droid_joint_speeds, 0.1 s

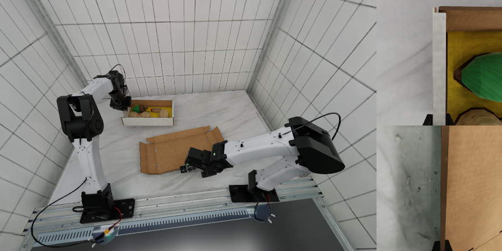R joints 76 78 36 -35 26 -31, 151 -107 29, 48 4 -88, 87 12 48, 2. L joints -2 127 114 -58 -3 1, 507 294 98, 32 5 -95, -4 -100 -6, 9. Camera -164 -1 675, 66 -7 -75, -11 -99 0

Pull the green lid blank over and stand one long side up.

[0.01, 0.00, 0.00, 0.00, 0.00, 0.01, 1.00, -0.27, 0.18, 0.25, -0.07, -0.11, -0.24, 1.00]
